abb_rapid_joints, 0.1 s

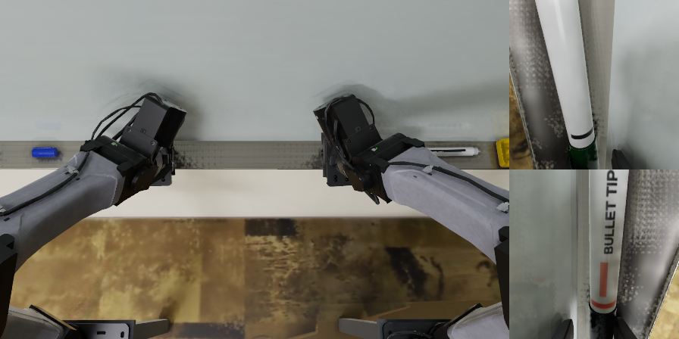R joints 31 100 54 -20 13 114, 337 -146 20, 44 2 -90, -90 -6 -44, 31. L joints -29 97 51 -20 -14 -117, 338 177 20, 45 3 -89, 89 1 45, 31. Camera 62 9 787, 29 -1 -96, 0 -100 1
T_ROB_R: MoveAbsJ [30.8,99.6,54.0,-20.2,12.6,113.9], vmax, fine, tool0;
T_ROB_R: g_MoveTo 31.3;
T_ROB_L: MoveAbsJ [-28.9,97.4,51.2,-20.1,-13.7,-117.1], vmax, fine, tool0;
T_ROB_L: g_MoveTo 31.4;

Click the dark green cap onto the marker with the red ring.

T_ROB_R: MoveAbsJ [30.7,99.8,54.0,-20.9,11.6,113.5], vmax, fine, tool0;
T_ROB_R: g_MoveTo 30.9;
T_ROB_L: MoveAbsJ [-28.8,97.6,51.1,-21.2,-13.1,-116.8], vmax, fine, tool0;
T_ROB_L: g_MoveTo 30.7;
